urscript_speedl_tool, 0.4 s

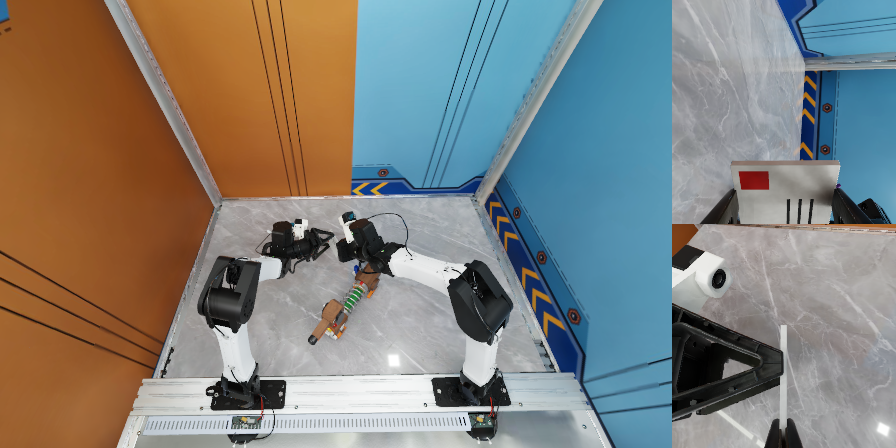R -1 767 526, -54 61 58, 84 29 46, 4. L -38 783 557, 83 28 47, 29 -96 6, 58. Camera 892, -1 78 63, 100 2 0

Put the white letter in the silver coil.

speedl(in_tool([-0.001, -0.002, -0.002, 0.01, 0.00, 0.00]), a=5) # right
rq_move(255) # right
speedl(in_tool([0.001, 0.003, -0.004, 0.00, 0.00, 0.00]), a=5) # left
rq_move(63) # left
